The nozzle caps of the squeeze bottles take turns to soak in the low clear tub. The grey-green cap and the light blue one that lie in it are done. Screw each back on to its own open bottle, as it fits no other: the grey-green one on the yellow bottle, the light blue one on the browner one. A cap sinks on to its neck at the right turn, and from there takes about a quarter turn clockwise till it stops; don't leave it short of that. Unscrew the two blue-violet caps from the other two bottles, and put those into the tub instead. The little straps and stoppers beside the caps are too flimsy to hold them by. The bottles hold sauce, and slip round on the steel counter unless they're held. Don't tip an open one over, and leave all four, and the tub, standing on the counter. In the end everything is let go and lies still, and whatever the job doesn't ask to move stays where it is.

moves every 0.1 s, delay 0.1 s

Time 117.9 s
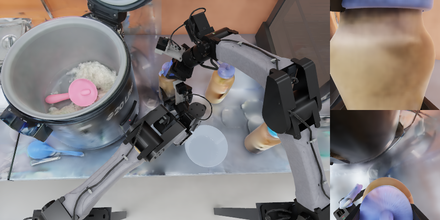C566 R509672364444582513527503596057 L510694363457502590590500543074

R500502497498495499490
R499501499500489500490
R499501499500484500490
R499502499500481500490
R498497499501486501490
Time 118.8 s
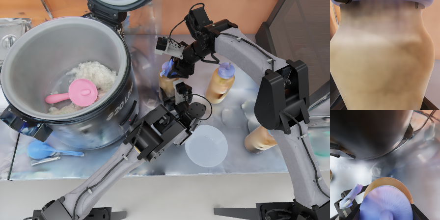C566 R509671364442581503512505599057 L510694363457503590590501543074

R498473499502497505490
R497475500503497504490
R497476501504497503490
R497476501504497503490
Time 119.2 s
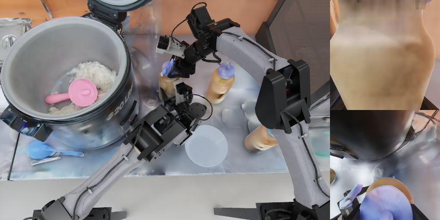C566 R509670363440580501512507599057 L510694363457502590590501543074

R497476501505497503490
R497476501505497503490
R497476502505497503490
R495470504505497505490
R494464506505498507490
R493457507505498509490
R492451507506498511490 L499500502
R490451508506498511490 L498500502
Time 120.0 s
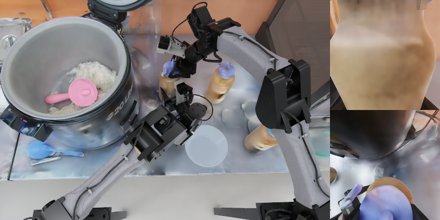C566 R510670363441580500512508599057 L511694363457502590590502543074

R489451508507498511490 L497500503
R489451508507498511490 L497500503
R488451508507498511490 L497500503
R488451508507498511490 L497500503
R488451508507498511490 L497500503
R488451508507498511490 L497501503
R488451508507498511490 L497500503
R486451515511498512490 L497500503
R485451522515497512490 L497500503
R483450527519497512490 L497500503
R481450532521497512490 L497500503
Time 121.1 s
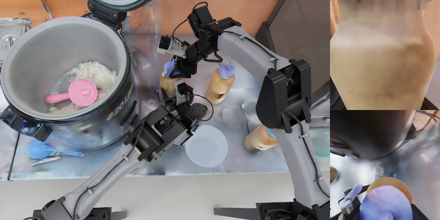C566 R510670363441581500511509599057 L511694363457502590590502543074

R481450534523497512490 L497500503
R479444536525497514490 L497500503
R477438538526497515490 L497500503
R478439537525497515490 L497500502
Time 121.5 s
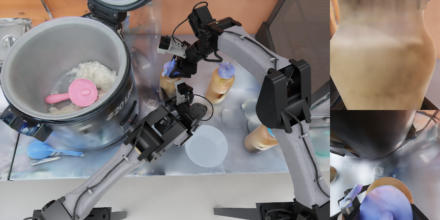C566 R510670363441580500511507599057 L511694363457503590590502543074

R479440536524497514490 L498500502
R481444533523498513490
R483446531522498512490
R484449530521498511490
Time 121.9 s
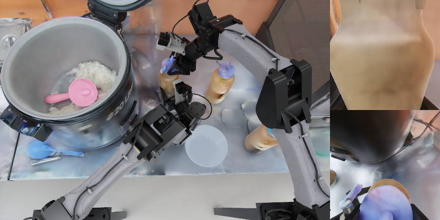C566 R508667364438578501509506599057 L510694364457503590590500543074

R484449530521498511490
R485450531522499511490
R485451531522499511490
R485452531522499511490
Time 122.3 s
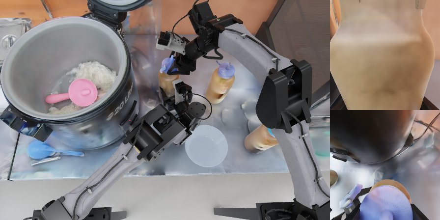C566 R508666364437578501509507599057 L510694364457503590590500543074

R485452531522499511490
R485454530521499510490
R486460528520499509490
R488471525517499508490
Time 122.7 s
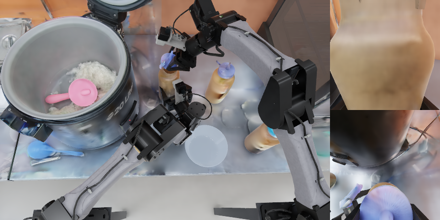C566 R507660366435576505509501600057 L510694364457503590590500543074

R489482522514499506490
R492490518510500505490
R493493514508500503490
R496498510505500502490
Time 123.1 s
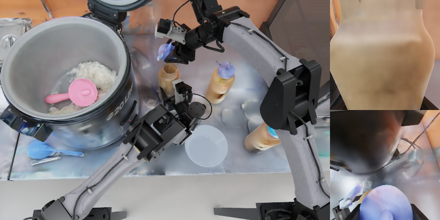C566 R505654370431572511508492599057 L510694364457503590590500543074

R497501506503500501490
R499504504
R500507501
R500508500
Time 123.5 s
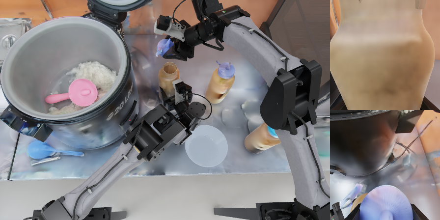C566 R504652372429569515508488599057 L510694364457503590590500543074

R501508499
R501508499
R501508499
R501508499
R501508499
R501508499
R501508499
R501507499
R501506499
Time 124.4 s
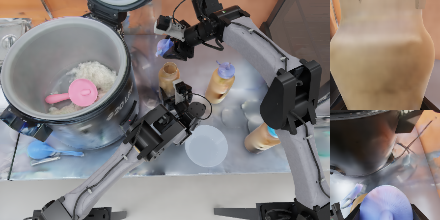C566 R504653372429569515508488599057 L510694364457503590590501543074

R501504499
hold
hold
hold
L499500500500499500519
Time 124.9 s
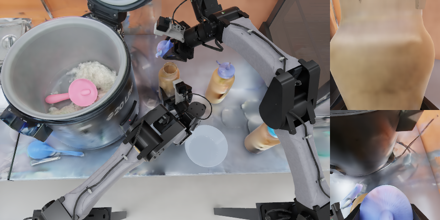C566 R504654372430570514508488599057 L510694364457503590590501543074

L500500500500499500519
L499500500500499500517
hold
hold
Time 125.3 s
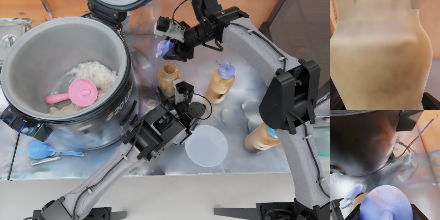C566 R504654372430570514508488599057 L510694364457503590590502543091

hold
L503494493500500499500
L507487487499501499500
L508480481498501498500
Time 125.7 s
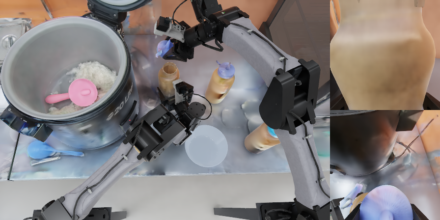C566 R504654372430570514508488599057 L509695363457503590590504543092

L515468478499502497500
L518460474500502496500
L518457472500502495500
L514462474499502495500
